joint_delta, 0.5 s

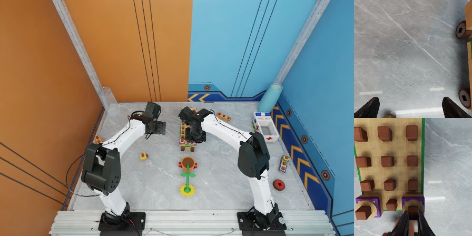R joints 40 123 109 -68 7 44, 358 -29 104, 20 0 -98, -6 -100 -1, 12. L joints -20 99 78 -39 -7 -14, 413 184 136, 51 -4 -86, -7 -100 1, 85. Camera -135 58 871, 65 1 -76, 0 -100 -1

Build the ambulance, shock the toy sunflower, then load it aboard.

R504503509479495504488 L500500500500500500499
